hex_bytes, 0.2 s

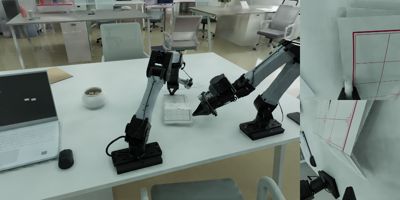R 223 563 780, -77 64 3, 64 77 -4, 0. L 139 601 1048, 0 99 12, -6 12 -99, 9. Camera 631, 0 53 85, 100 -1 0

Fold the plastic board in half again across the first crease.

800800800800800800FFF8077D881779C80E7FEFFF
